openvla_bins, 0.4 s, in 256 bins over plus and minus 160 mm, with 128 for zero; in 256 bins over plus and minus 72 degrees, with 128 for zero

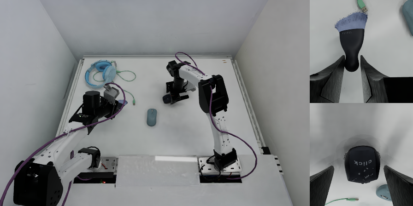R 100 -38 979, 2 51 86, 23 83 -50, 88. L -211 33 836, 38 -28 88, 87 44 -24, 25. Camera 856, 0 -49 -87

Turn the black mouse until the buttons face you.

128 128 128 129 128 128 130 128 128 128 128 128 128 0
